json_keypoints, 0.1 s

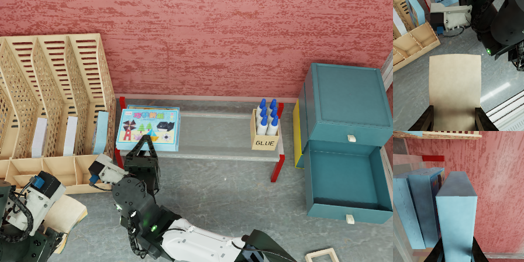R 444 90 212, 100 -3 -1, 1 3 100, 25. L 209 232 282, 49 -26 -83, -47 -89 0, 47. Camera -22 -14 925, 58 -1 -82, 2 -100 2
{"right": {"points": [324.6, 94.1, 213.2, 444.2, 89.4, 189.0, 444.8, 90.6, 234.5]}, "left": {"points": [150.2, 263.2, 381.9, 193.6, 202.5, 282.1, 224.8, 262.0, 282.1]}}

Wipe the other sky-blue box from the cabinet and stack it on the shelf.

{"right": {"points": [338.5, 94.7, 202.3, 458.4, 90.4, 192.5, 458.4, 90.6, 212.5]}, "left": {"points": [150.2, 263.1, 381.9, 203.2, 220.7, 282.1, 215.2, 243.7, 282.1]}}
